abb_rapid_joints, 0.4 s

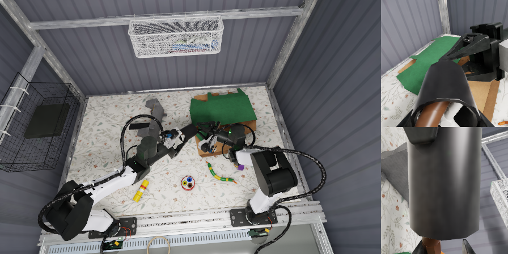R joints 13 98 35 61 -48 -75, 371 -95 175, 49 87 -2, 25 -12 96, 35. L joints -42 85 42 29 10 12, 319 -17 195, 60 -77 -23, -80 -58 -16, 57. Camera -87 -37 962, 51 -2 -86, -7 -100 -1
T_ROB_R: MoveAbsJ [12.6,98.1,34.8,61.4,-48.1,-75.5], vmax, fine, tool0;
T_ROB_R: g_MoveTo 35.4;
T_ROB_L: MoveAbsJ [-41.6,85.0,42.4,29.3,10.4,11.6], vmax, fine, tool0;
T_ROB_L: g_MoveTo 57.3;

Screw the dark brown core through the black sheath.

T_ROB_R: MoveAbsJ [6.6,88.4,26.4,55.4,-52.0,-76.0], vmax, fine, tool0;
T_ROB_R: g_MoveTo 35.8;
T_ROB_L: MoveAbsJ [-41.5,84.1,42.4,28.7,9.5,9.0], vmax, fine, tool0;
T_ROB_L: g_MoveTo 16.6;
